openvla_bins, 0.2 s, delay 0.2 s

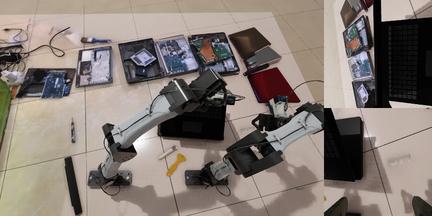R 438 69 749, -16 5 99, 98 16 15, 85. L 160 -55 667, 39 -17 90, -8 97 22, 7. Camera 904, -1 -47 -88

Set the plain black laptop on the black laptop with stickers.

128 128 128 128 128 128 235 128 128 128 128 128 128 0
